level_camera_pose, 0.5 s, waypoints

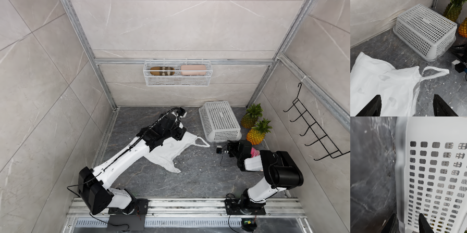R 373 857 489, -9 52 85, -7 -85 51, 27. L 33 612 447, 50 58 64, 78 1 -62, 62. Camera 897, 0 76 65, 100 -1 0
R593714372491552585493415551027 L508653362550558564578501438062

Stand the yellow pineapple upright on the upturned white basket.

R601701365493562578503421562027
